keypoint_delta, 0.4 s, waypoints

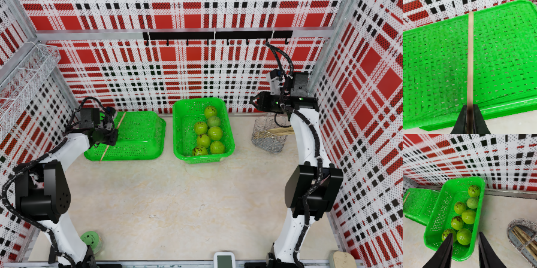R 201 592 651, -50 52 69, 85 43 30, 30. L -389 761 632, 5 75 66, 97 12 -20, 6. Camera 903, -1 77 64, 100 1 0

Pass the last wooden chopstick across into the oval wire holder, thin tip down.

R413472482467488462453510460 L597449446545432543561429548
